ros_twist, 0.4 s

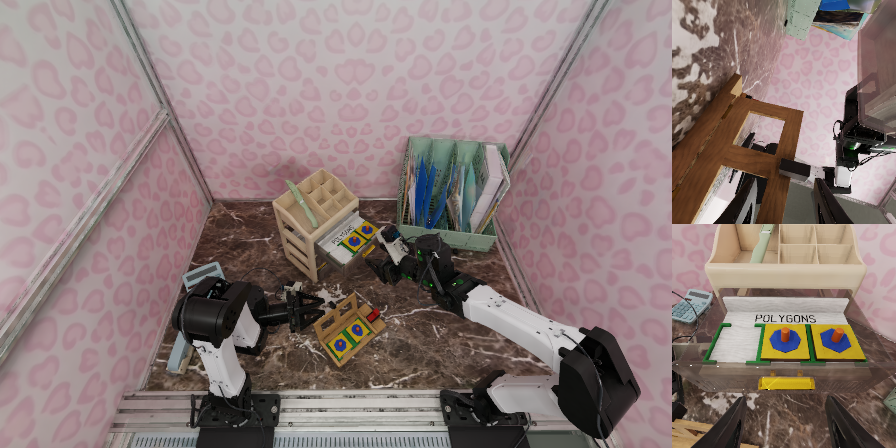R 330 -51 218, 63 66 -41, 73 -69 1, 63. L 233 108 102, 19 -98 -7, 34 0 94, 44. Camera -117 55 887, 64 1 -77, 0 -100 -1

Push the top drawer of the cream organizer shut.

right_twist: {linear: {x: 0.000, y: 0.000, z: 0.000}, angular: {x: 0.00, y: 0.00, z: 0.00}}
right_gripper: {position: 0.064}
left_twist: {linear: {x: 0.000, y: 0.000, z: 0.000}, angular: {x: 0.00, y: -0.01, z: 0.01}}
left_gripper: {position: 0.044}
